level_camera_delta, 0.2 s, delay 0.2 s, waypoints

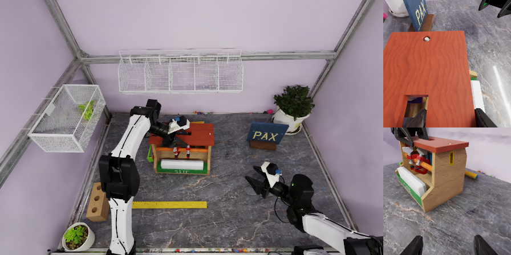R 233 735 360, -72 19 67, 68 0 73, 53. L -42 684 495, 82 57 -3, -5 2 -100, 46. Camera 872, -1 77 64, 100 2 0

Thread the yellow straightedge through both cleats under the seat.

R410540460480465449499 L490480500500500500506
